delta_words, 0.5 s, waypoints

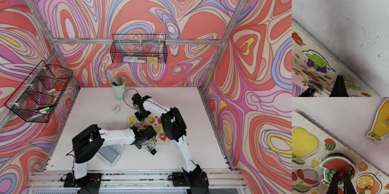R -26 861 520, -7 99 13, 82 -2 57, 11. L -16 872 359, 10 92 38, -73 32 -60, 0. Camera 895, 0 76 65, 100 0 0

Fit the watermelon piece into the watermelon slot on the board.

R down 16 near 2 tipnear 2 tipright 1 close 11 L down 2 tipnear 1
